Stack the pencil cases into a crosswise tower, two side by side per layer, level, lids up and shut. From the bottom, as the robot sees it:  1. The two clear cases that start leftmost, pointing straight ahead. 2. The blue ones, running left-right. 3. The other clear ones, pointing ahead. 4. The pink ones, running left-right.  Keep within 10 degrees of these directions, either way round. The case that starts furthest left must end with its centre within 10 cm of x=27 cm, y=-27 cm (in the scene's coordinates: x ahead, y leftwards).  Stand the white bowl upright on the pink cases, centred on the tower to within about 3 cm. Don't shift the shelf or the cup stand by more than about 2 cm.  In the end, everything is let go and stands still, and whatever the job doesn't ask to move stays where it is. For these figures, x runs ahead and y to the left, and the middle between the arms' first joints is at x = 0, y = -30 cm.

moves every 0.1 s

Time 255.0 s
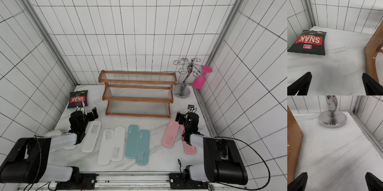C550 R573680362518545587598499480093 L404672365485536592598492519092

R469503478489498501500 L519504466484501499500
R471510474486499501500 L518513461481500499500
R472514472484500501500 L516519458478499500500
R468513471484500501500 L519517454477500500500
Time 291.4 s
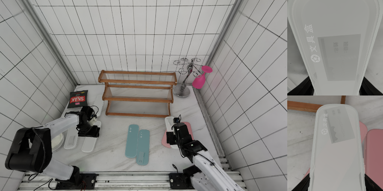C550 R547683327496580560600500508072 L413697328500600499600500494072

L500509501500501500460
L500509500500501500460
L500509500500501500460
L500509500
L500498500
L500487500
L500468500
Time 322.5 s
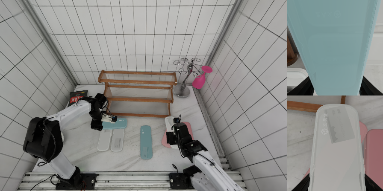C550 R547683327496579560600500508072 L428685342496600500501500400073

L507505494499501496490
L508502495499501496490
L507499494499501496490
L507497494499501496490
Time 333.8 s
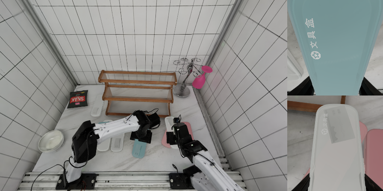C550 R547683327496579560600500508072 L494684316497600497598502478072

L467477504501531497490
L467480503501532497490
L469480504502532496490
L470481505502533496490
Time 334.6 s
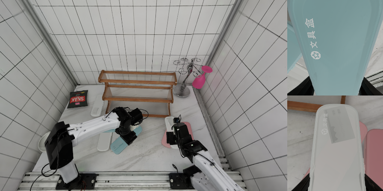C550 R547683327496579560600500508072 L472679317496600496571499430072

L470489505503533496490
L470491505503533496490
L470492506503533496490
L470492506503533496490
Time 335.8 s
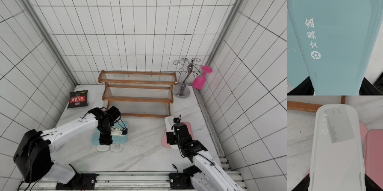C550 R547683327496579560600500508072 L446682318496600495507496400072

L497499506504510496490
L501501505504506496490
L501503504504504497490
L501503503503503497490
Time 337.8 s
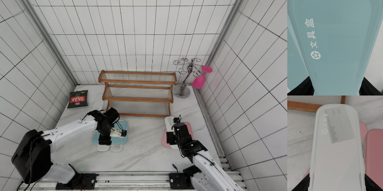C550 R547683327496579560600500508072 L446686319498600498500499400072

L501498500
L501498500
L501498500
L501498500
L501498500
L501498500
hold
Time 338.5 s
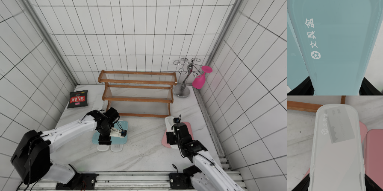C550 R547683327496579560600500508072 L446685319499600499500499400072

hold
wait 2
L501505499
L501510500
L501515500
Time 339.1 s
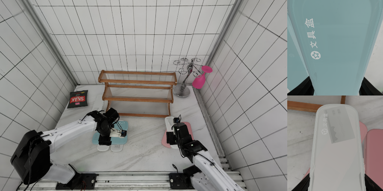C550 R547683327496579560600500508072 L446686319499600499500499400072

L501518500
L502517501
L502515501
L502513502
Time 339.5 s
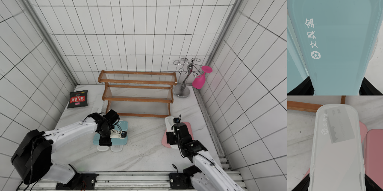C550 R547683327496579560600500508072 L446689319500600500500500400072

L501513501
L501511499499500501514
L500509498498500501512
R493497500 L500498498498500501510
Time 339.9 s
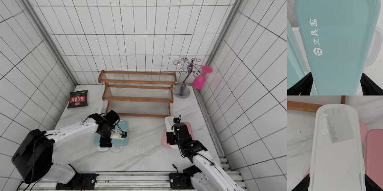C550 R547683327496579561600500508072 L446691319500600501500501400083

R486494500 L500488498
R473491500 L500477498
R464487501500503500490 L501467499
R469488502500505500490 L500468498
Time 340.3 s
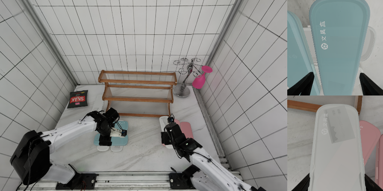C550 R537681326492580560599500513072 L447685320501600502500502400083

R472490502500508500490 L495479497498498502500
R472491501501509500490 L491490496497496502500
R465489502502508500490 L489495498497495502500
R476491502502507500490 L492495500498495501500
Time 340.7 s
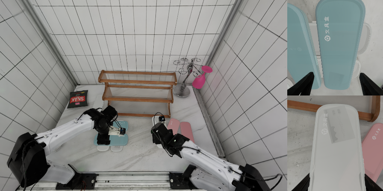C550 R524679326493581559599500512072 L445681320500600500503500400083

R478492503502508499490 L489494504499493500500
R475492502502508499490 L486494507500490500500
R465492501501506498490 L482493510501487500500
R475494501501506499490 L487494507500489500500
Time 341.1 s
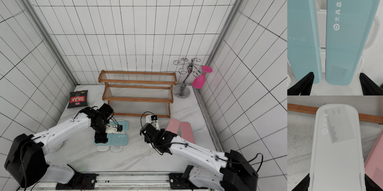C550 R513677327494580559600501509072 L440680322501600501512501401083

R478494501502506499490 L485495508500488500509
R476494500502506498490 L482495510500485499509
R465494500501505497490 L478495514501482499505
R475495501501505498490 L485495511501486499500
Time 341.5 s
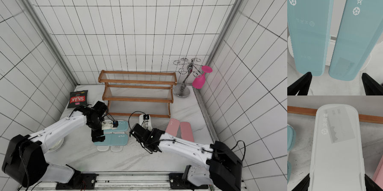C550 R501676327494580559600502508072 L433680325501600501526501403091

R478496501502505497490 L487495511501487499500
R477496499502505497490 L485494514502486499500
R466495500502504496490 L480494518502482498500
R476497499501504497490 L486495515502486499500
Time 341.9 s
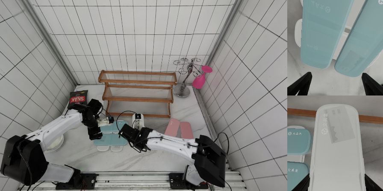C550 R489674327494580560600503506072 L427679328502600502539502408091

R479498500501504496490 L488496515502486499500
R478498499501505495490 L487497517502485498500
R467497500502504495490 L482497521502482498500
R477500499502503495490 L486498519502486499500
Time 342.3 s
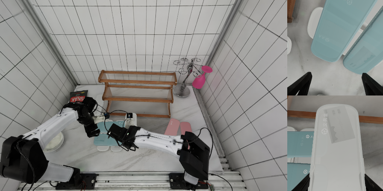C550 R478673327494580560600503505072 L422678332503600505552503414091

R480501498501504495490 L488500519501486499500
R479500499501504495490 L487501520501485499500
R468499500502504495490 L481501523501482498500
R479502498502503495490 L486501519501486499500
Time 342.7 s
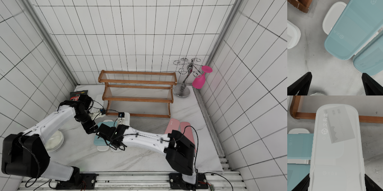C550 R466672327494580560600505503072 L416677336503600507563503423091

R481507497502503494490 L486500522501484499500
R480510498501503493490 L484500526501482498500
R479510500502503493490 L482501525501482498500
R490519499502502494490 L479502528501478498500
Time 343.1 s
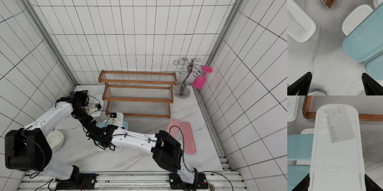C550 R456674327495580560600505502072 L411677342503600509575503434091

R505526498502502493490 L478501532502476498500
R510520499502502493490 L476501540502473498500
R509515500502502494490 L475501543502471497500
R506510501502502495490 L485503531501479498500
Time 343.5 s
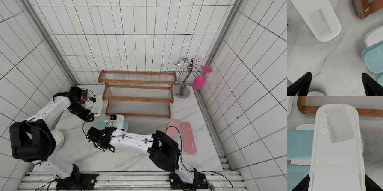C550 R456678327497581559600502502072 L403676353503599512589503454091

R507508501503502496490 L488504532501479498500
R507508500503502495490 L489504535501478498500
R507509500502501495490 L490503533501480498500
R507508500502501495490 L492505535500480498500
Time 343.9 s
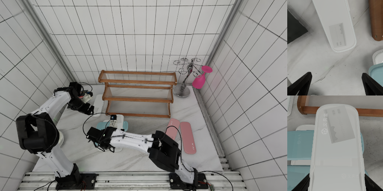C550 R456678327497580559600503501072 L400676363502599515595502470091

R507508500502501495490 L495506537499480498500
R508508500502501494490 L497506542499480498500
R508508500502501494490 L503509541498481498500
R508508500502501494490 L510510538497483499500
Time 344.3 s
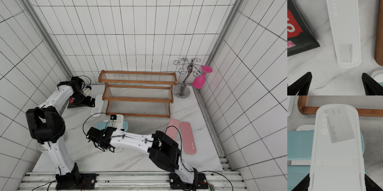C550 R456678327497580559600503501072 L398675377502598518599500487091

R508508500502501494490 L514510538497485499500
R508508500502501494490 L513511527497489500500
R507508499502501495490 L514515521496491501500
R506506499501501496490 L513517517495493501500
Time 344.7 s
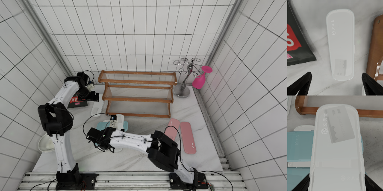C550 R457679327499579561600501501072 L403676387503598519600498495091

R504504498 L513518520496494501500
R503501499 L513519516496495501500
R503501499 L511518510495496502500
R502501499 L506518505495496502500
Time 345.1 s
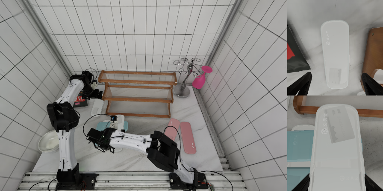C550 R457680327500579561600500500072 L407678393503598519600497497091

R502501499 L502519502496497502500
R502501499 L500522499496497502500
R502501499 L500523499496498503500
R502501499 L500524499497498503500
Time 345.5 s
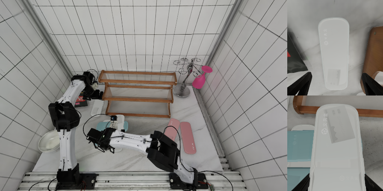C550 R457680327500579561600500500072 L407680392503599517600497498091

R502501499 L500523502498498503500
R502501499 L500520503499498502500
R502501499 L500513505500498502500
R502501499 L500511504500498502500
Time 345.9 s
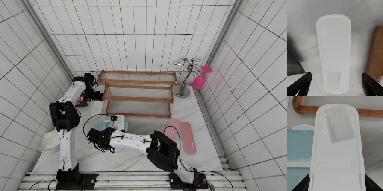C550 R458680327500579561600500500072 L407683392503599516600497498091

L500510503500498502500
L500510502499498502500
L500509502499498502500
L500508502499498502500
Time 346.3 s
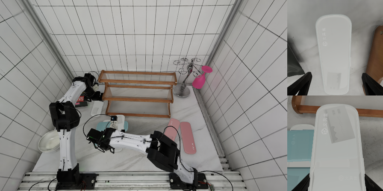C550 R458680327501579561600499500072 L407684392503599516600497498091

L500508503499498502500
L500508503499498502500
L500508503499498502500
L500508503500498502500
L500508503500498502500
L500508502
L500508502
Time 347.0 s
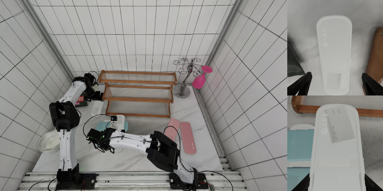C550 R458680327501579561600499500072 L407684393503599516600497499091

L500508501
L500508501
R500506500 L500514501
R500511500 L499519500
R499516500 L499526500
R498518501 L498527501499500502500
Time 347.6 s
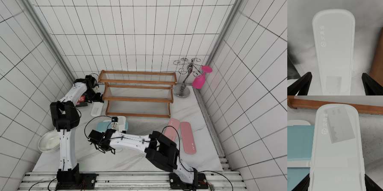C550 R460684326503580560600496500072 L407689392503599514600497499091

R495514501 L498525503
R494510502501500503490 L498526504
R494507501500499503490 L498526503
R495508500 L498523504
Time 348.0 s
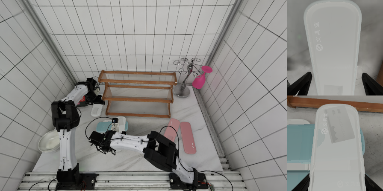C550 R459686327502578562600498500072 L407694392503599514600497499091

R496507499499499502516 L499520505
R497507498498499501516 L499520503
R498496498498499501514 L499520502
R497485498 L498521500
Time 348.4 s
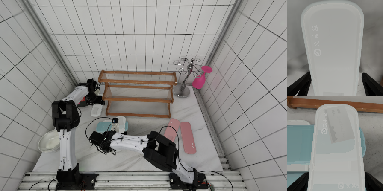C550 R459686327502578563600498499087 L407696393503599517600497499091

R497471498 L498520500
R496457498 L498521499
R497462498 L499520498498500502500
R507472498498500502500 L499519498498500502460
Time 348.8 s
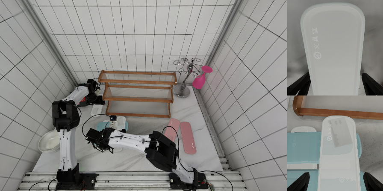C550 R457679328502578563600498499087 L407697393502598518600498499082

R518480498497501501500 L499519497497500502460
R530480500497503502500 L501509496497500501460
R539478502497505504500 L500501495496500501460
R537479504497506505500 L500496495497500501460
